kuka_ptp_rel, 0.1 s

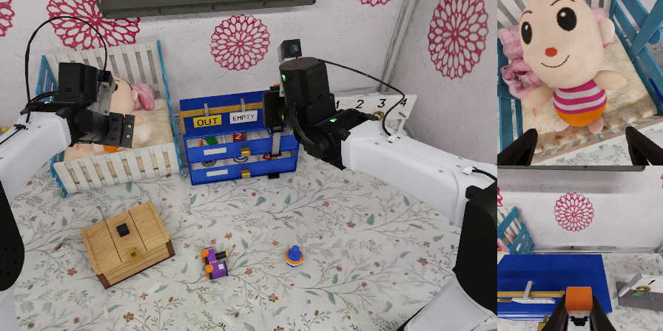R joints 24 90 71 -5 22 9, 463 -169 266, 93 0 -37, 0 -100 0, 22. L joints -12 118 98 -29 -6 5, 544 197 155, 68 -5 -73, -22 -97 -14, 91. Camera -119 2 745, 65 -12 -76, -18 -98 0

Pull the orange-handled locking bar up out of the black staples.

R: PTP_REL {A1 0.05, A2 0.25, A3 1.98, A4 -1.91, A5 0.12, A6 0.06}
R: GRIP(9.3)
L: GRIP(91.4)
